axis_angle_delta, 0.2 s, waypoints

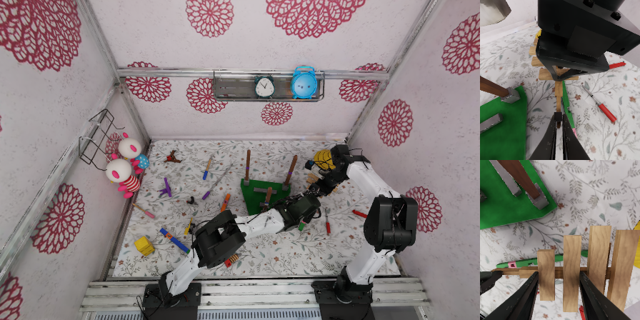R 382 -283 101, 18 21 -96, 74 -67 -1, 57. L 307 -214 102, 59 -54 -61, -67 -74 0, 10. Camera -93 83 909, 62 -3 -79, -2 -100 2

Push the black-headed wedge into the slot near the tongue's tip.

right position: 0.0 0.0 0.0; gripper: 1.6
left position: -0.2 0.4 0.6; rotation: 0.90 0.43 -0.04 1.1; gripper: 0.0
